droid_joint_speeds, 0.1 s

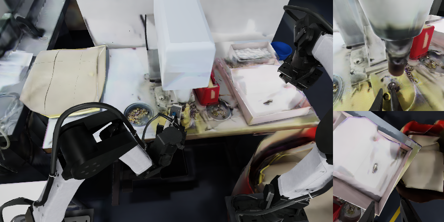R joints -16 94 84 -62 17 37, 339 -452 189, 22 -35 -91, -82 -57 2, 34. L joints -62 128 51 58 -38 -10, 328 -72 51, 90 -36 -24, -37 -93 -2, 10. Camera -112 12 716, 58 -6 -81, -9 -100 1

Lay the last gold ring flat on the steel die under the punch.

[0.00, 0.00, 0.00, 0.00, 0.00, 0.00, 0.63, 0.00, 0.04, 0.10, -0.03, -0.01, -0.01, 0.94]
